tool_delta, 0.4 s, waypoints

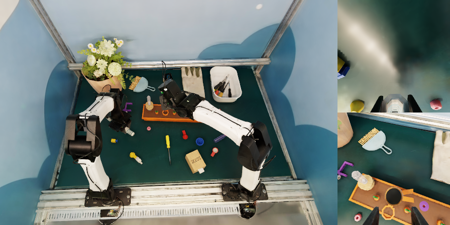R 2 724 494, -23 69 68, 95 2 30, 41. L -218 889 400, 17 98 -13, 54 1 84, 28. Camera 935, 1 87 49, 100 -1 0

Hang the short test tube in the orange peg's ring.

R500500500500500500501 L499502490498501500472
